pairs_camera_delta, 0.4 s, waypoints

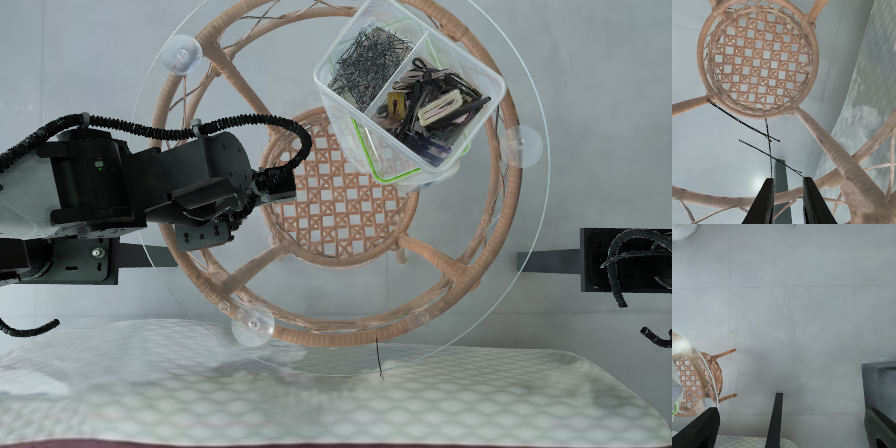R 456 -246 398, 2 -42 91, 100 0 -2, 94. L -124 -20 683, 33 7 94, 19 97 -13, 19. Camera 704, -2 -7 -100

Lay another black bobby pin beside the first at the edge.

R: position x=+0 y=+0 z=+0 | L: position x=+5 y=-15 z=+0 rotation rx=+3.9 ry=+2.3 rz=-2.7 grip=+1
